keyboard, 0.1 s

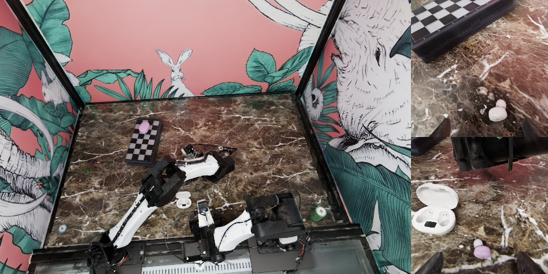R -16 946 289, -21 48 86, 97 -2 24, 73. L -86 955 503, -63 54 56, 70 9 71, 73. Camera 986, -1 83 56, 100 1 0

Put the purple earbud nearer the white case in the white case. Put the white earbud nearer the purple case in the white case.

-
